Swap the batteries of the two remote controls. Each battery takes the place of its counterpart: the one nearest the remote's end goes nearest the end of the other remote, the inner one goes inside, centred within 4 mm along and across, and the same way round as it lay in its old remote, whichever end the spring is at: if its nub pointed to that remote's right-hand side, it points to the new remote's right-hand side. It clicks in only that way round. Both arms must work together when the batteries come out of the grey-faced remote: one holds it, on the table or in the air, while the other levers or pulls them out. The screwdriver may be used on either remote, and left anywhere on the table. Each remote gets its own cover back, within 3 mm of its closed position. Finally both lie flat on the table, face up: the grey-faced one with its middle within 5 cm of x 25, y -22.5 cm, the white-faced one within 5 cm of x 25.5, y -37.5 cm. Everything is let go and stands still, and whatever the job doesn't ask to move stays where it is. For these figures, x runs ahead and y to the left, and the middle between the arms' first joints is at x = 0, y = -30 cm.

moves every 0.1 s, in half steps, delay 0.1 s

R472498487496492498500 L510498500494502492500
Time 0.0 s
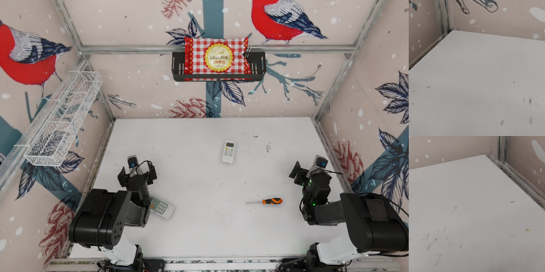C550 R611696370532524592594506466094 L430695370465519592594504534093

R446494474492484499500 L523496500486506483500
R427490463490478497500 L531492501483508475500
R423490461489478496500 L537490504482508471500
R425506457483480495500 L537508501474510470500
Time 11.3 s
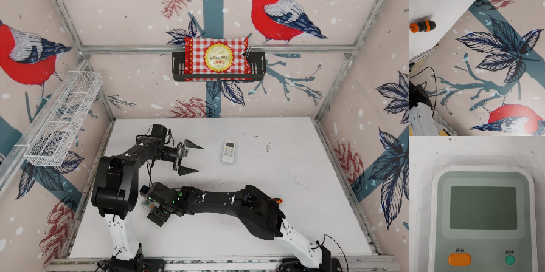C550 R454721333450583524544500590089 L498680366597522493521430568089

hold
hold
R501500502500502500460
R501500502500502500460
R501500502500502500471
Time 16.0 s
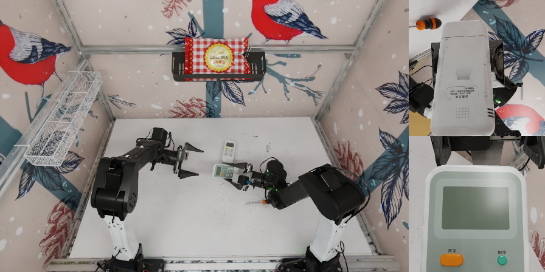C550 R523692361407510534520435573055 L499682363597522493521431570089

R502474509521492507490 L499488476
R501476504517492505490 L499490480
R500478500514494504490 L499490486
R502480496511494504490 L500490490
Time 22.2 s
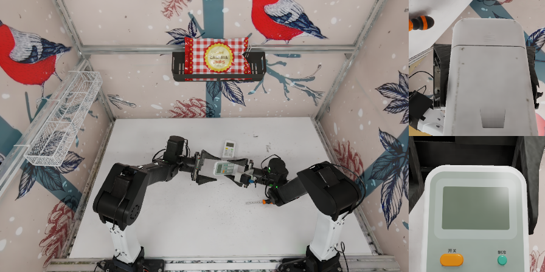C550 R523689362405504531519429567056 L516685358598520494519430569079

L502494506
L502494506
L502494506
L502494506
L502494506
L502494506
L502490506
L504490505
L505492503
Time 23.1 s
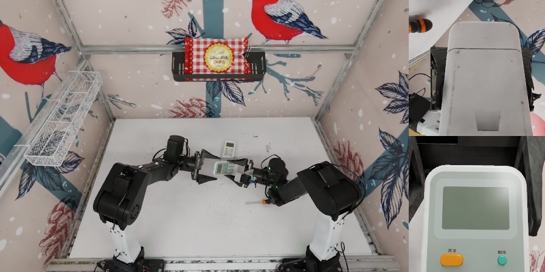C550 R523689362405504531519429567056 L516684359598520495518429568079

L506492501
L506492501499500498463
L504494499499498498463
L503496500499498498481
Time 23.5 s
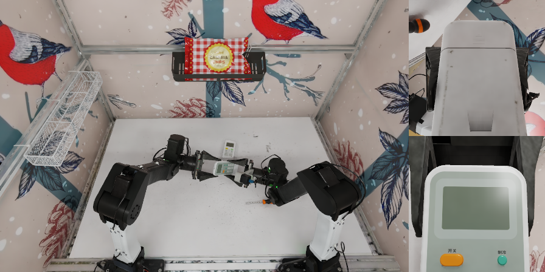C550 R523689362405504531519429568056 L516684359598520495518429568058

L502496499499498498488
L502496499499500498488
L502496499500500500488
L502496499
L502496499
L502496499
L502496499
L502496499
L502496499
hold
L502496499
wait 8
R500500500501500502527
R500500500501500502527
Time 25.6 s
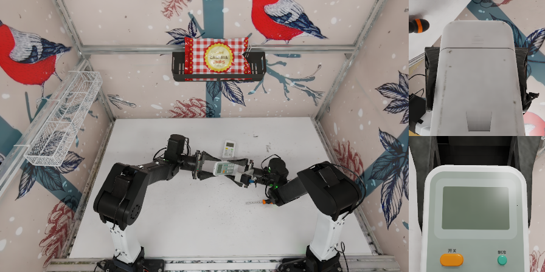C550 R523689362405504531519429567062 L517684359598521495518429568055

R500502500500500500519
R502508499 L495494504
R502510499 L494494505
R502510499 L497494502
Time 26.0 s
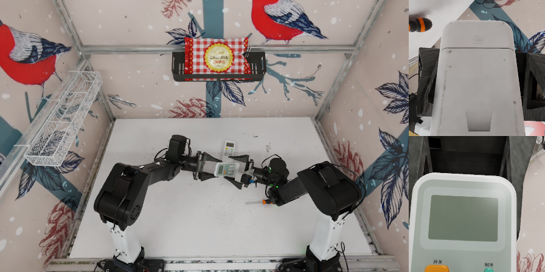C550 R523688362405502531520427566081 L518684359598521495519431569055

R527510489 L497494502
R556508481494502499500 L497494502
R582510471493502498500 L497494502
R559510471493498498500 L497494502
R554500475482502499500 L496494501
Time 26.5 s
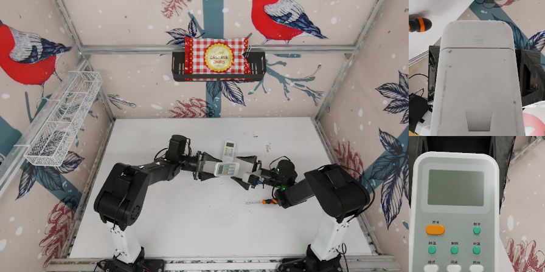C550 R534687362407502536523428565081 L518684359598521495519430569055

R555498477468508502500 L496494501
R567500478453516502500 L503500500519508498490
R570508485441522503500 L508504501533514500490
R564520487433522502500 L514508502547520501490
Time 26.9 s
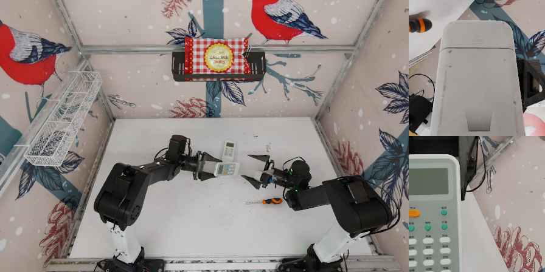C550 R543679360410502544531432567081 L518683359597522495520427566055

R564532490426524503500 L517518502552524502490
R567538491423526502500 L519532498552526505490
R568542492421528504500 L516546498551526506490
R562544494423530505500 L513548494549526507490
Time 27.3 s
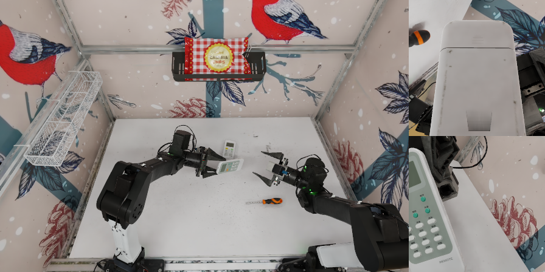C550 R554675360417511554542449575081 L521683360596525490527413542055

R556540499425532506500 L513546497551526506490
R545544502431536506500 L515542496552528505490
R539546505434540507500 L515544496552528505490
R532552508440544504500 L515544496552528505490
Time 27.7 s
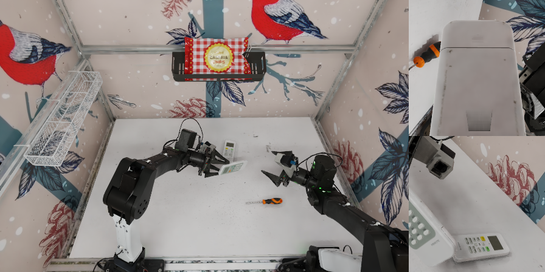C550 R562675361426523563556470577081 L524685360594530485532407515055

R527552514444546503500 L513544497551526506490
R524548517448550503500 L513544497551526506490
R519546518453550502500 L512544498552526505490
R522542518456552499500 L514544499552528505490
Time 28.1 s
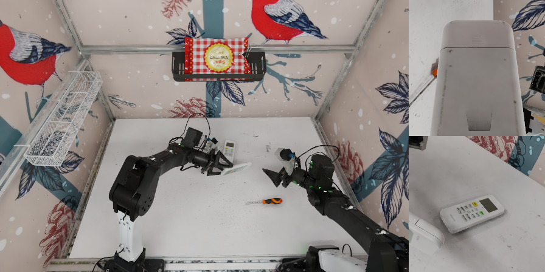C550 R564680363441537572573486567081 L527688360591537483535407487055

R526540520459554499500 L514544499553528506490
R527538522459554499500 L514544502553528506490
R529540520459556499500 L513544500552528505490
R528544519458556498500 L514544502552526505490
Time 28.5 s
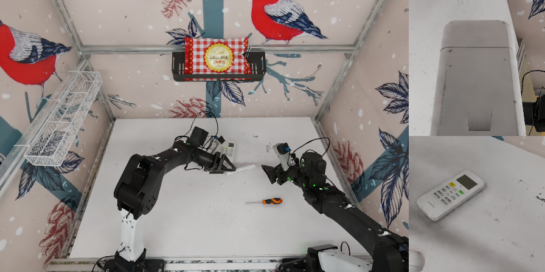C550 R566682367459548578587495549081 L530690360588544482534415459055

R528548516458554498500 L514546502551526506490
R528548513458554498505 L515544503552528505490
R530546512459554497505 L516542508553528506490
R527546509459554497500 L515542509553528506490
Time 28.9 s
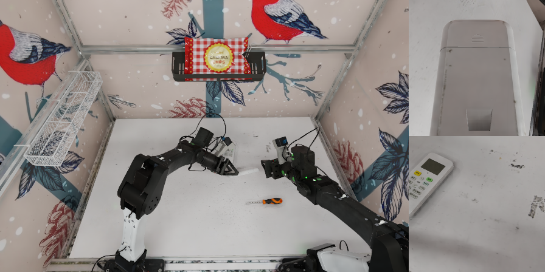C550 R569685371478561576596501527085 L533693359585551483529430435055

R529546508459554497500 L515542506553528506490
R529546505458554495500 L515542506552528505490
R530546502459554494500 L516544508552528505490
R527546499459554494500 L516542510555526505490
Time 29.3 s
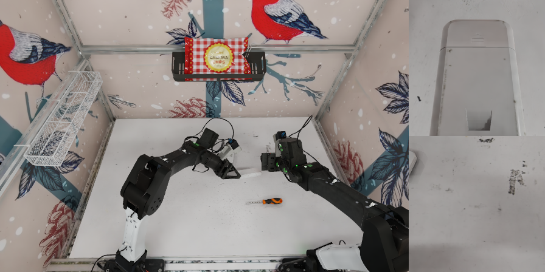C550 R571687375496572569600504502085 L535696359581557486522448417055

R526548495459554494500 L518540514557528504490
R523544487467538493500 L520538515558528502490
R521538478475524494500 L521538514557528504490
R517532474479512493500 L520550515557528504490
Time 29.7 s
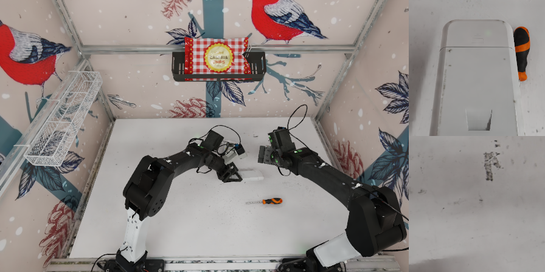C550 R572690377509579560598503482085 L538698359578562491512472405055

R511526479484506492500 L518562514557526504490
R508522484487504493500 L513578513542520502490
R507522487489502493500 L505588509528514503490
R506520488489502493500 L500584510517510502490
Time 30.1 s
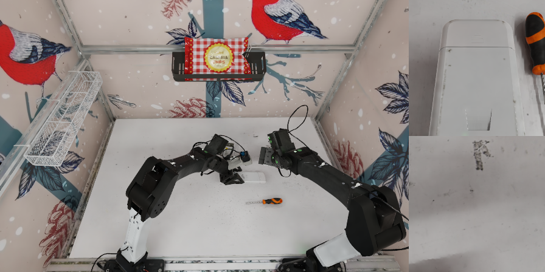C550 R573691376510581558598503479085 L541703360577564496502491400055

R504520489489502493500 L499566508513506500490
R504520489489502493500 L501556507509506498490
R504520489488500494500 L501550504507504499490
R504520489488500494500 L500552503504504499490
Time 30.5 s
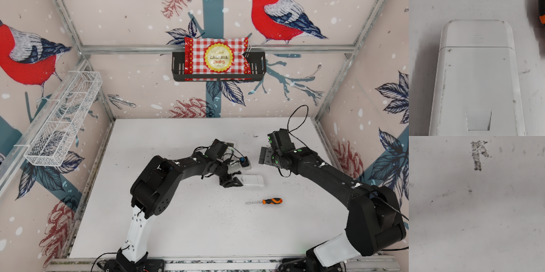C550 R573690376511580558598503479085 L541710360576565498501496400055

R504520489488500494500 L497552500
R504522489489500493500 L497552500
R503522488488500494500 L498552497
R504522489488500494500 L496552498
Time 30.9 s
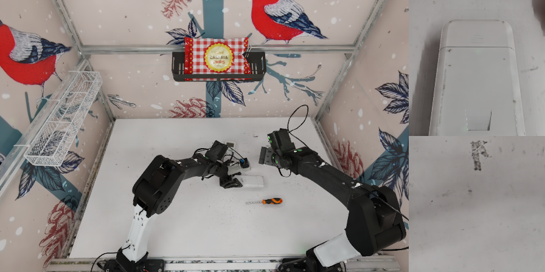C550 R573690376511581558598503478085 L541712361576565498501497400055

R504522489488500494500 L495548497
R504522489489500493500 L498542497
R504522489489500493500 L496536495
R504522489489500493500 L496534495
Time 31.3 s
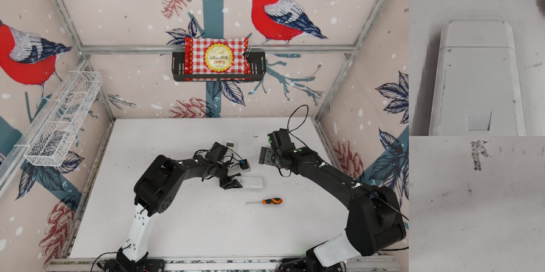C550 R573690376511581558598503478085 L541714361576565499501497400055

R504522489489500493500 L495536497
R504522489489500493500 L496536495
R503520490491500495500 L495536494
R501512492492500496500 L496536495
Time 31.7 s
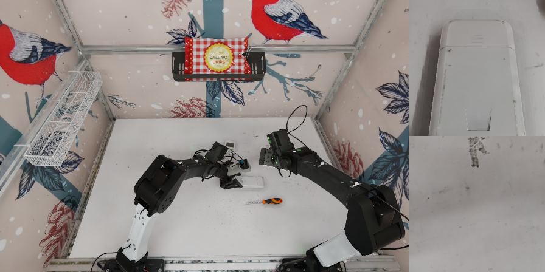C550 R574692375512582556598500478085 L541714361576565499501497400055

R501504494 L493536495
L495536494
L495536494
L496536495
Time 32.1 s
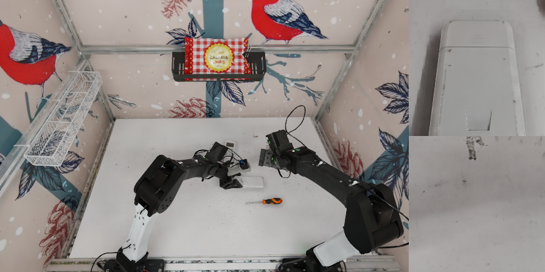C550 R574693374513583555598499478085 L541714361576565499501497400055

L496536495
L495536497
L496536495
L495536497
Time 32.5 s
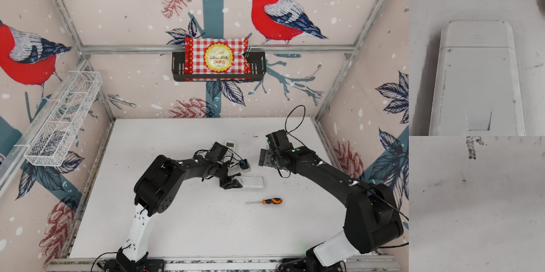C550 R574693374513583554598499478085 L541714361576565499501497400055

L496536495
L496536495
L495536497
L496534495
L495536497
L495536497
L496536495
L496536495
L496536495
L496540495
L495546497
L495548494
L496540495
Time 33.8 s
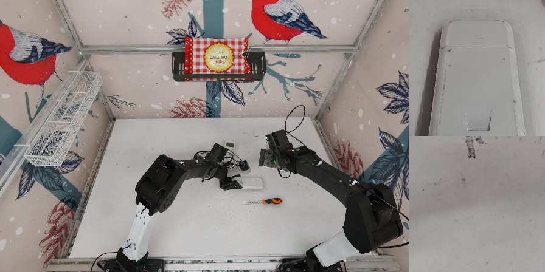C550 R574693374513583554598499478085 L541717361576565498500498400055

L495540497
L493544495
L491548492
L490552490
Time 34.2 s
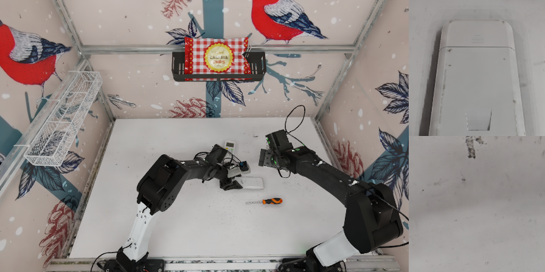C550 R574693374513583554598499478085 L542718362578563500499500400055

L488556489494502505490
L486560488495502507490
L484564487493500508490
L480568485492500509490
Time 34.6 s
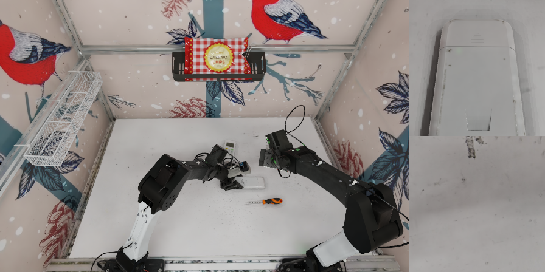C550 R574693374513583554598499478085 L543719363579561500498502400055

L480568485492500512490
L478566485490498513490
L476566483490498513490
L476566483488498514490
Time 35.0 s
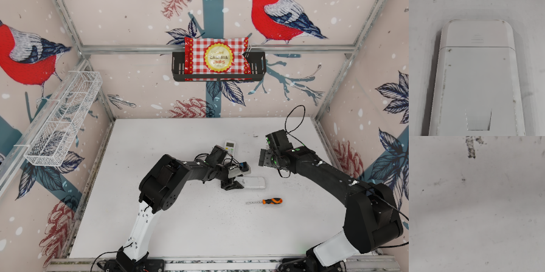C550 R574693374513583554598499478085 L544719363580560500498503400055

L476566483488498514490
L474566483488498514490
L475566481488498514490
L475566481488498514490
L474566483488498514490
L475566481488498514490
L474566483488498514490
L474566483488498514490
L474566483488498514490
L475566481488498514490
L475566481488498514490
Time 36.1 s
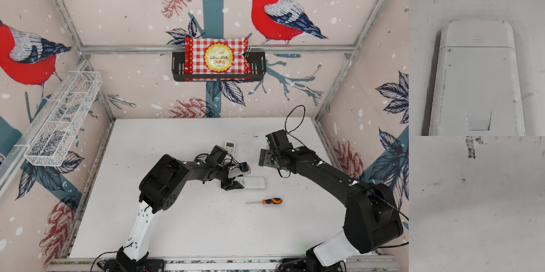C550 R574693374513583554598499478085 L544719363581559500497503400055

L500500500500500500490
L500500500
hold
hold
L500502500500500500526
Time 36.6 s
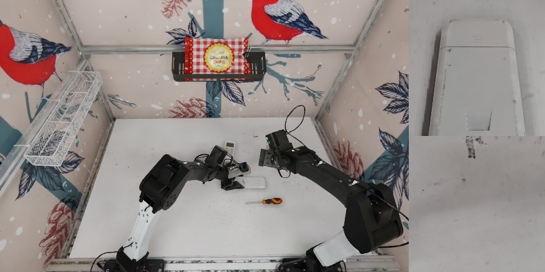C550 R574693374513583554598499478085 L544719363581558500497503400055

L499502498500500500526
L499502498500500500517
hold
hold
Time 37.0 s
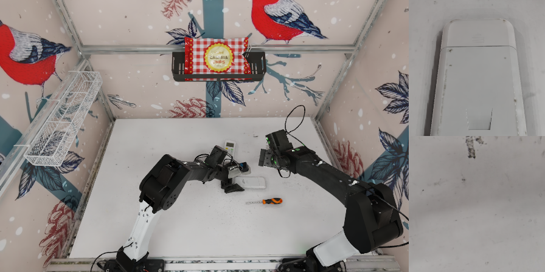C550 R574693374513583554598499478085 L544719363581559500498504400080

hold
L483476498
L465452497
L452428497
L446398502495498497500
L443386505488496492500
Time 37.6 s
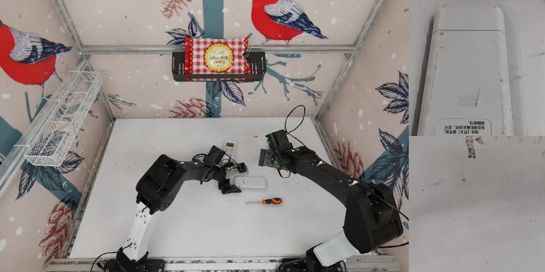C550 R574693374513583554598499478085 L539715362579561500499501400080

L453410496484496492500
L464438490471494492500
L473454486461490493500
L474456487453486492500
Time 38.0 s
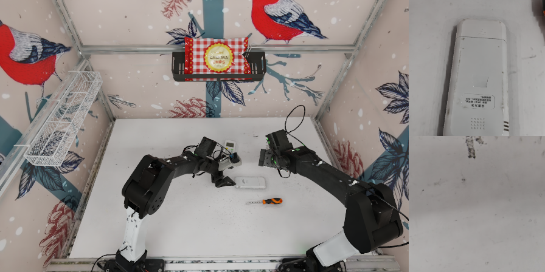C550 R574693374513583554598499478085 L532707362580561498504491401080

L474448493450482489500
L475438497450480489500
L478436497449480487500
L478432497450480486500
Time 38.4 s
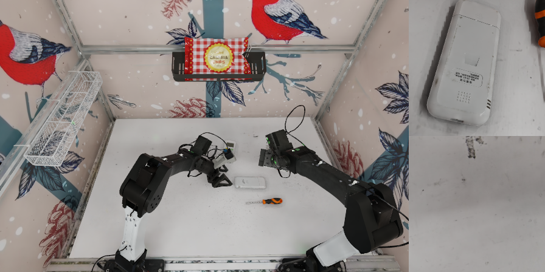C550 R574693374513583554598499478085 L528707361580560492514469406080

L478432495450480486500
L476432496449480487500
L478432495449480487500
L476432496449480487500
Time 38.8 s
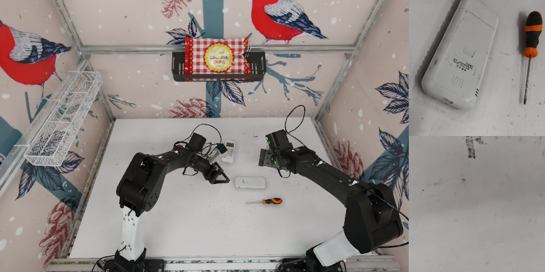C550 R574693374513583554598499478085 L523703361582555487526444421080

L475434494449478487500
L475432494449478487500
L476432496450478486500
R472506510 L477436493453480486505
